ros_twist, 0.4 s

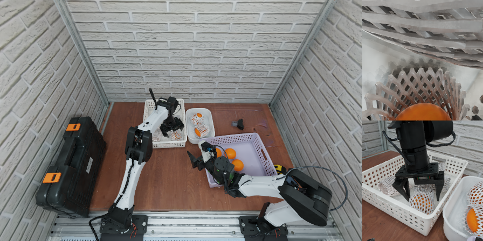R 287 -15 169, 82 55 -15, 56 -83 6, 80. L 467 98 44, 4 -21 -98, 41 -89 21, 84. Camera -130 58 897, 63 0 -78, 1 -100 0

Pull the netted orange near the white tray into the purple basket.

right_twist: {linear: {x: 0.000, y: 0.000, z: 0.000}, angular: {x: 0.00, y: 0.00, z: 0.00}}
right_gripper: {position: 0.080}
left_twist: {linear: {x: 0.000, y: 0.000, z: 0.000}, angular: {x: 0.00, y: 0.00, z: 0.00}}
left_gripper: {position: 0.085}
